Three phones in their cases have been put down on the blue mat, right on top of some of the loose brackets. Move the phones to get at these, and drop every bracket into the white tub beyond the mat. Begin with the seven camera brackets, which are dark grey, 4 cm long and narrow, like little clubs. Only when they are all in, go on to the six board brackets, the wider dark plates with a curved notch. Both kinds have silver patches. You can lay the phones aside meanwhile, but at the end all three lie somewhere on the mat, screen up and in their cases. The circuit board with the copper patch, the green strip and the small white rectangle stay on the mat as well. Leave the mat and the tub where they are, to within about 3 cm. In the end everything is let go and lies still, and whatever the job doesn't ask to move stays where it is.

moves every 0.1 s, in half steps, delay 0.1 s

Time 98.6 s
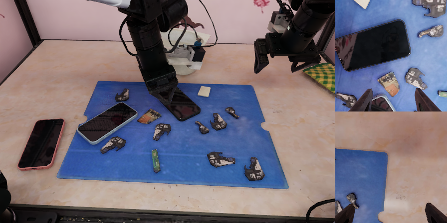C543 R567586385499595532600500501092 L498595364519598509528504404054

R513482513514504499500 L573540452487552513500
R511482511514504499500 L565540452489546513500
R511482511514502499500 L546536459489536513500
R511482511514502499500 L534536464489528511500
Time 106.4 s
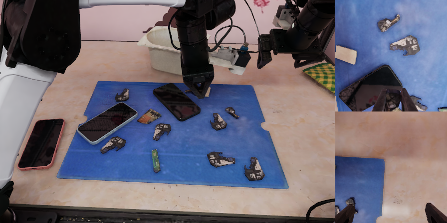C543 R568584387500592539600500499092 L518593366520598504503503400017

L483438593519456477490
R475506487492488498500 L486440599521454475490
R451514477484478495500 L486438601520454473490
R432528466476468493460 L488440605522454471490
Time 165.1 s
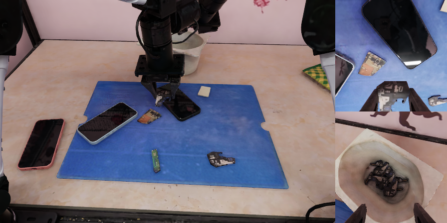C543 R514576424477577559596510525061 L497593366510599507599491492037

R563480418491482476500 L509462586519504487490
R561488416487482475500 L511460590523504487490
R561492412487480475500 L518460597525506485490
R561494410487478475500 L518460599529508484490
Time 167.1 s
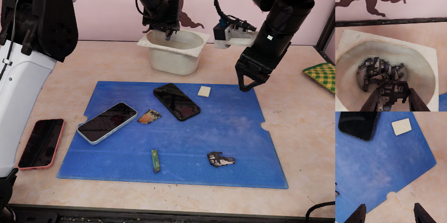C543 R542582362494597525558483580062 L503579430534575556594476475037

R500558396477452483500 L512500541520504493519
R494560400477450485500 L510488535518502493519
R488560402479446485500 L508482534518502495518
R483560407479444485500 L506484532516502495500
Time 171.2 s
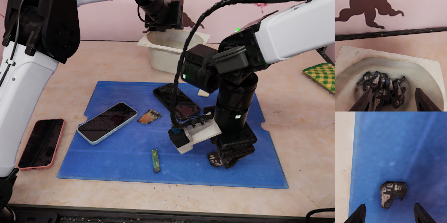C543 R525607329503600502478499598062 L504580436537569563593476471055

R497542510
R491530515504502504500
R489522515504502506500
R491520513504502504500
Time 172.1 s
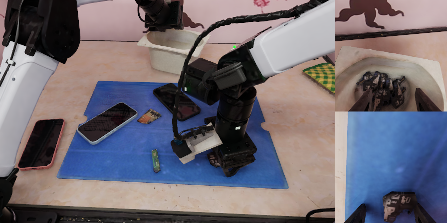C543 R526613328504600501477500597060 L504580436537569563593476471055

R498536504500502502487
R500536500498502502490
R500534500498502500485
R502534502498502500490
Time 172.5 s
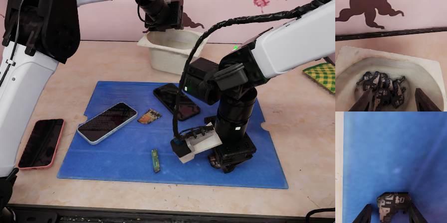C543 R526613328503600502477498597045 L504580436537569563593476471055

R502534502498502500460
R500500500500500500500
R500500500500500500504
hold
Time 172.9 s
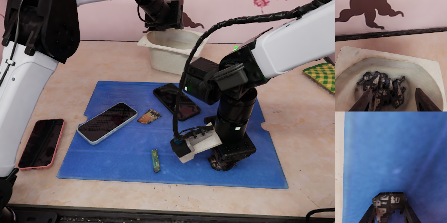C543 R526613328503600502477498597035 L504580436537569563593476471055

hold
hold
hold
R500506502500500500495
R500512502500500500495
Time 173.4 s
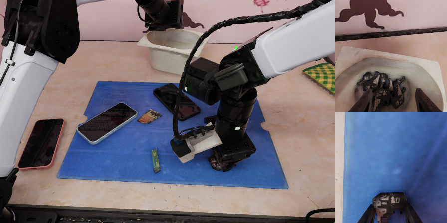C543 R526613328503600502477498597037 L504580436537568563593476471055

R500514502500500500463
R500516502500500500464
R500496502500500500465
R502476500500500500465
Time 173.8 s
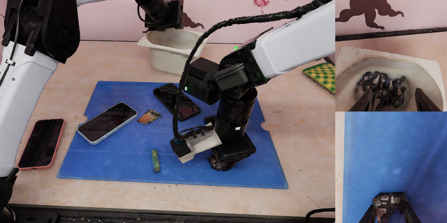C543 R526613328502600502477498597035 L504580436537568563593476471055

R500456502500500500465
R500434502
R496432506
R494440506
R498462502
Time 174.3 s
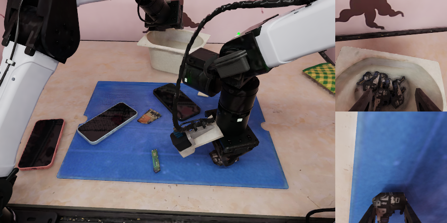C543 R526607328503600501477499597035 L504580436537568563593476471055

R500474502
R494478506
R492478508504500504490
R491478511504500506490
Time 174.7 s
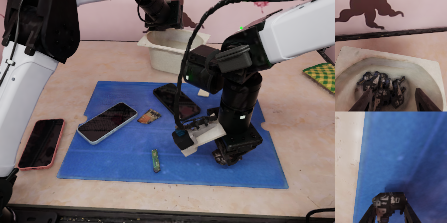C543 R527606327505600500477501597035 L504580436537568563593476471055

R489478511506500506490
R491482511504500506490
R494488506
R498496504
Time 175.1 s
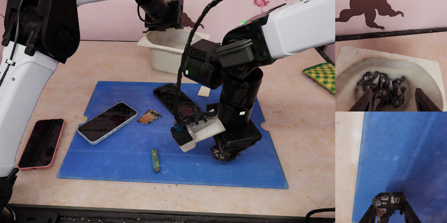C543 R526603328503600502477499597035 L504580436537568563593476471055

hold
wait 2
R493486526504512504490 L489490489498500502500
R487472553506522506490 L481478477496500504500
R484462573509530510490 L474468467494500504500
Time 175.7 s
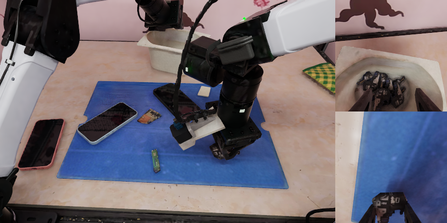C543 R525602330501600503478497598035 L504579435537569562593476471055

R486466579509534510490 L461470454492500506538
R490478575506536506490 L447484441488500509538
R490482571504536506490 L436502434485500513520
R486482575506536508490 L430510434485500515500
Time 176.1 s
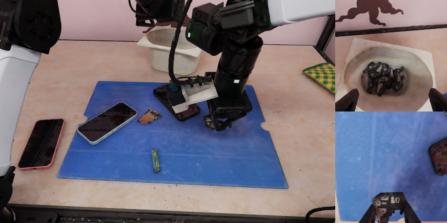C543 R522594343495599510494490599035 L499573427536571561593477472092

R488480577509536510490 L430518436483500515500
R486480579509538512490 L432524434483500515500
R485482581511538513490 L432530434481500515500
R483484583511538513490 L432534432481500515500
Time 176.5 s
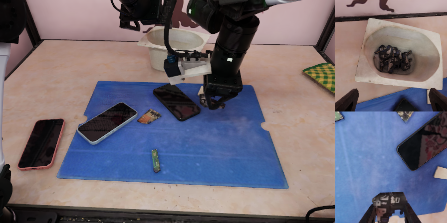C543 R520588355491598516510485598035 L489572417531577556595480474092

R483484585513536515490 L432534432479500515500
R479482591515536517490 L432536430479500515500
R477478597517538519490 L434536430477500515500
R476478602517538521490 L432542428475500517500
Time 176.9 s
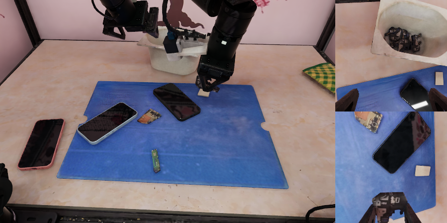C543 R518583366488597523527481594035 L479574406526582550596484477092

R474478604517538523490 L432544428475500517500
R476480602517536523490 L432548424473500518500
R474480604519536523490 L431548422473498516500
R472480606519534525490 L431546422473498516500
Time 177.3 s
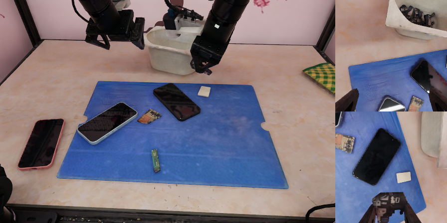C543 R515579379484593532543478588035 L470577395521588543597487479092

R472480610519534525490 L431546422471498516500
R474480614522534527490 L431548422471498516500
R475478616522534527490 L431550420469498516500
R473478616522534529490 L429552418469498516500
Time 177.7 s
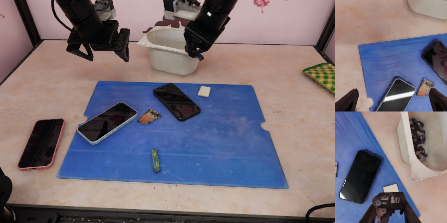C543 R512575392480589541557477579035 L460581385516592535598490482092

R471478618522532529490 L431552418469496514500
R473480620522532529490 L431552416467496514500
R475482620522530529490 L433550416467496512500
R475488622522530529490 L433550414467494512500
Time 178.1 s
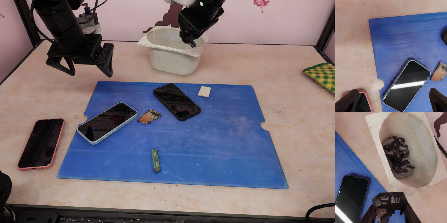C543 R509572406477584549569478569035 L450585374511596526599493486092

R475494622520528527490 L433552412467492512500
R475498620520526527490 L435550412467492510500
R477512616519524525490 L435550414469490510500
R480524609519524525490 L437550411468488508500
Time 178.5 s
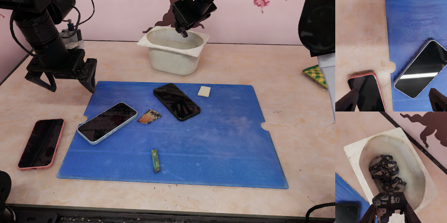C543 R506572421474578557578482560035 L441590364506598518600495491092

R485526589517520521490 L439550411468488506500
R488522571517516519490 L443546417470488506500
R491506553517512515490 L458540432474490505500
R493496546517510513490 L466536438476492503500
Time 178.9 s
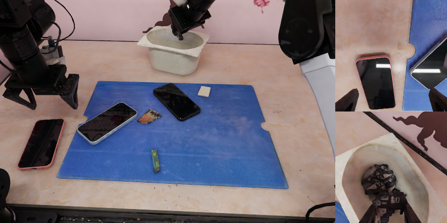C543 R505578430474576560582485555035 L432595354503599511600497500092

R494504540515508511490 L471534444476492503500
R496510536513508509490 L469534446476492503500
R498514534511508509490 L475530451478492501500
R500520532508508508490 L479528453478494501500
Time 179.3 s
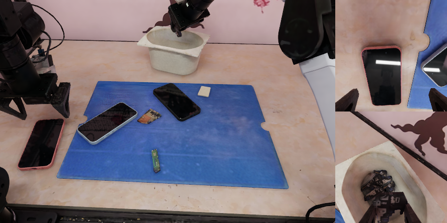C543 R504576431472573563583486553035 L428598350503600508600497505092

R500520530508508508490 L484526457480496501500
R500520528508508506520 L486526459480496501500
R500520528506508506520 L486526459480496501500
R500516528506506506519 L486526461482496501500
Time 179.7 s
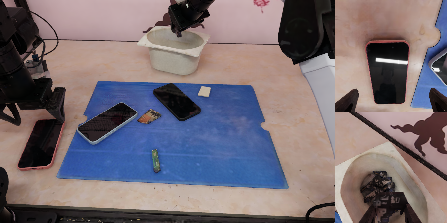C543 R504577432472572563584486553045 L426599347502600506600497508092

R500516528506506506500 L486524463484496501500
R500516528506506506500 L490522469484498501500
R499510526508506506500 L492520472484498501500
R499500520508504506500 L495518474484500501500
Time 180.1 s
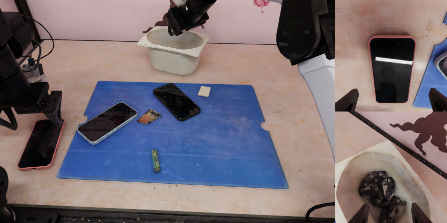C543 R504579433472572563584487552055 L424600345502600506599497510092

R499492514508504504500 L495518474482500501500
R498492506 L497518474482500501500
L497518474482500501500
L497518474484500501500
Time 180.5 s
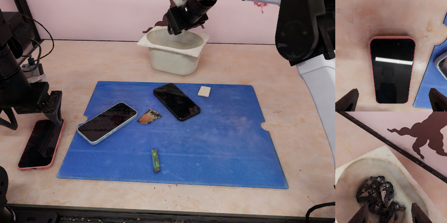C543 R503579436472569566585487550055 L424600345502600505599497510092

L497514476486500501500
R500496498 L497508484490500501500
R500496498 L498502492
R498496498
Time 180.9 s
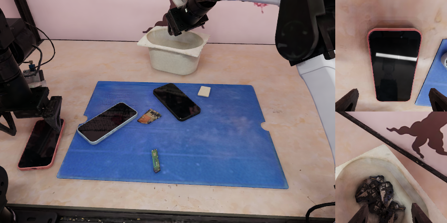C543 R504579436472570566586487550055 L424602343502600500599498510092

R498496498
R498496498
R500496498 L500498504
R500496498 L500498504
R500496498 L500498504
R500496498 L500498504
R500496498 L500498504
R500496498 L500498504
R500496498 L500498504
R502496498 L500498504
L500498504
L500498504
L500498504
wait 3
R500496500
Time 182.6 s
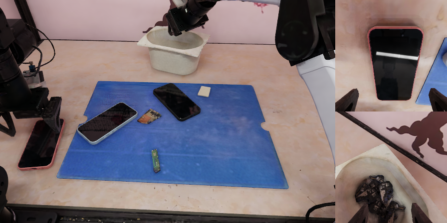C543 R504580435473570566586487550055 L424602342502600499599498510092

R500496500 L504518494500502500500
R500496500 L505534490500504500500
R500496500 L505550488
R500496500 L503560488
R500496500 L504554496
R500496500 L504548500
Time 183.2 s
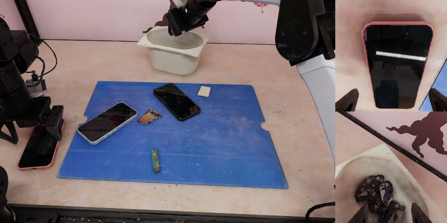C543 R504580435473570566586487550055 L423608341502600498599498510092

R498496500 L504536502
R498496500 L504528500
L504524496
L504522492
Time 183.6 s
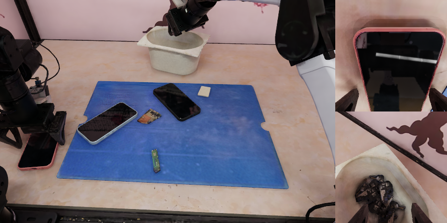C543 R504580435473570566586487550055 L423613342502600499599498510092

L505522488498504500494
L505522486498504500494
R500496500 L505522486498502500487
L503522484496502500490
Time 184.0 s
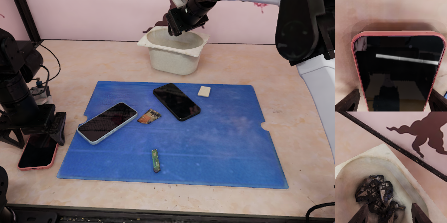C543 R504580435473570566586487550055 L424614342502600500599498510085

L503524482496502498460
L503524482496502498460
L503496484496502498460
L505466486496502498460
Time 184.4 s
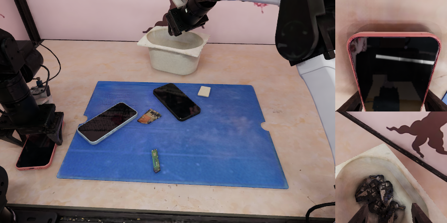C543 R504580435473570566586487550055 L424614343501600501600498510075

L505438486496502498460
L506414492
L504428494
L503452486
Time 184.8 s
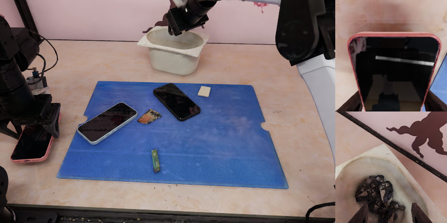C543 R504579435473570566586487550055 L424605343502600502600498510075

L505480476492502498490
L505490480494502498490
L504492492
L504492498
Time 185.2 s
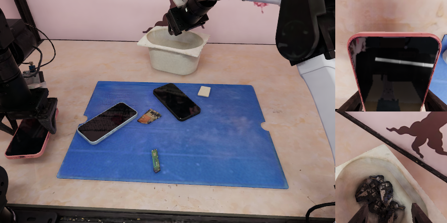C543 R504579435472570566586487550055 L424602341502600498600499510075

L504492500
L504492500
L504492500
L502494502
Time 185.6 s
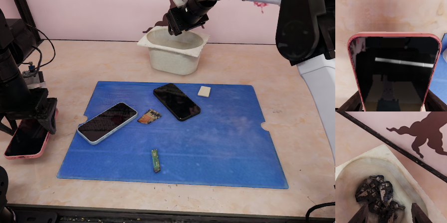C543 R504579435472570566586487550055 L424602341502600499600499510075

L502496502
hold
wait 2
L530494498500510500490
L560490499500518500490
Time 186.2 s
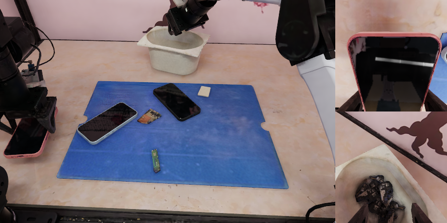C543 R504579435472570566586487550055 L424601341502600499600498509075

L580486497500522500490
L584488495500516500490
L582492493498508500490
L582498491496506502490
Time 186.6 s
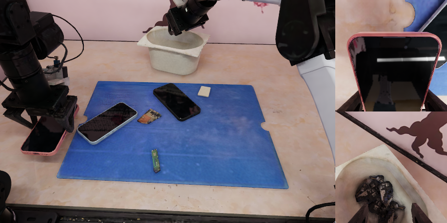C543 R504579435472570566586487550055 L437598341502600501600498491075

L582504493
L582506493496496502490
L580506495496492502490
L582508497498488500490
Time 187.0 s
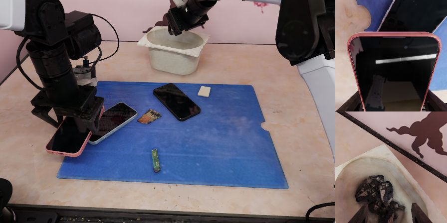C543 R504579435472570566586487550055 L451597339502600499599498483075

L586508499498484500490
L586510497498482500490
L588510499500480500490
L588512499500478500490
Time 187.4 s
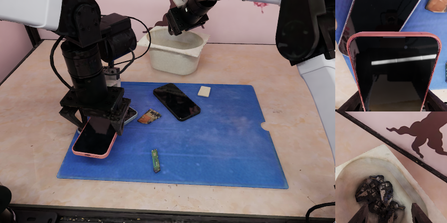C543 R504579435472570566586487550055 L465597338501600499599499484075

L586514499498476502490
L586516499498474502490
L586518499498472502490
L584518495500474502490
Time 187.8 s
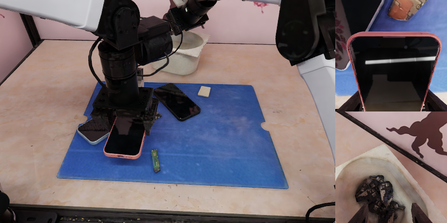C543 R504579435472570566586487550055 L480598338501600499599499490075

L584522495500474502490
L584524495498474502490
L582528497498474502490
L580534495498476502490
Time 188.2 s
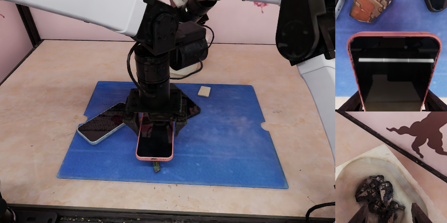C543 R504579435472570566586487550055 L495600338502600500600498498075

L576542492498478504490
L574546492498480504490
L552544495498484504490
L530538496498488504490
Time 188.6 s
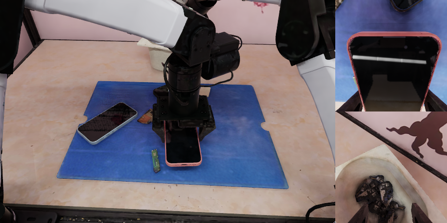C543 R504579435472570566586487550055 L508604338502600500600498505075

L510540497498490504490
L504546498498492502490
L502548498500494502490
L498548496498494504490
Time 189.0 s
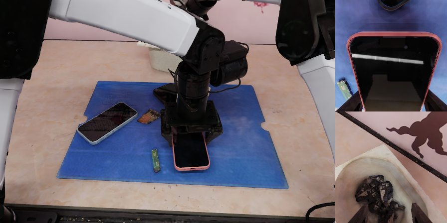C543 R504579435472570566586487550055 L511608338503600500600497507075

L492550492498496506490
L489550491496496506490
L485550489496496506490
L485548489496496506490
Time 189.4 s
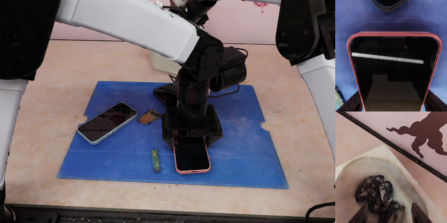C543 R504579435472570566586487550055 L511611338503600500600497508075

L487540491496496506514
L489532491496496506505
L492520494496496506512
L490512497496496508500
